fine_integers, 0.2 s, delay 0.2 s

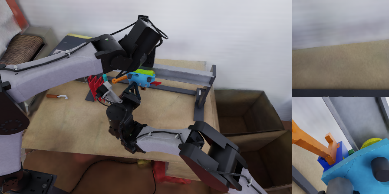R 363 83 141, 100 -4 0, -2 -50 86, 28. L 444 53 249, 85 -3 -53, -5 -100 -1, 24. Camera -49 -39 673, 57 10 -81, 17 -99 0
36307,8333,14066,15968,8725,15542,2781,44446,5332,24862,27367,-714,15108,2385

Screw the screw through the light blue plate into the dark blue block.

37214,8345,14022,20854,1929,20773,2420,44235,5090,24875,27476,-811,15008,1030
